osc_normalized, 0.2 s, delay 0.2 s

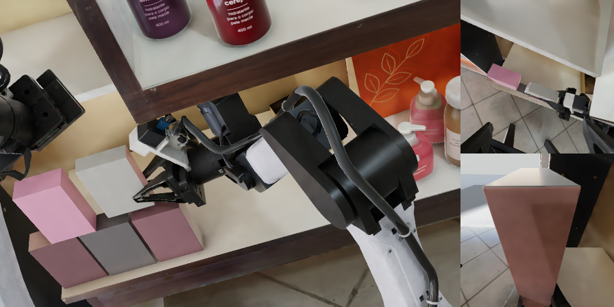R 299 178 168, -8 98 -16, 100 8 2, 20. L 233 221 383, 63 13 -77, 44 -88 21, 91. Camera -298 -117 850, 67 16 -73, -6 -96 -27

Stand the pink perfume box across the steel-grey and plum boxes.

[-0.021, -0.007, -0.061, -0.021, 0.043, 0.001, 1.00, 0.000, 0.000, 0.000, 0.000, 0.000, 0.000, -1.00]
